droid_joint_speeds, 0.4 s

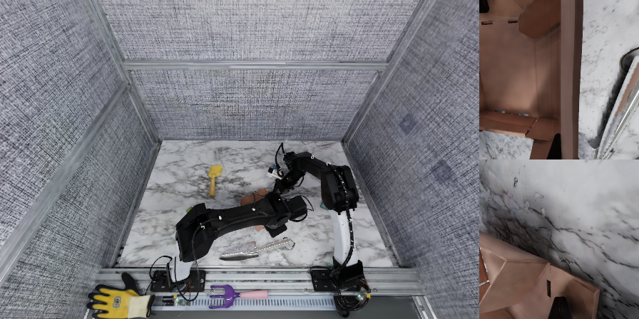R joints 15 132 98 -64 -39 -18, 359 -98 16, -28 57 -78, 39 -67 -63, 0. L joints -68 112 93 -65 -13 -5, 184 -49 102, 26 -2 -97, -86 -47 -22, 2. Camera -124 72 881, 64 0 -77, 0 -100 0

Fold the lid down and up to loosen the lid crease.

[0.00, 0.01, 0.01, -0.01, 0.00, 0.00, 1.00, 0.00, 0.00, -0.01, 0.01, 0.00, 0.01, 1.00]
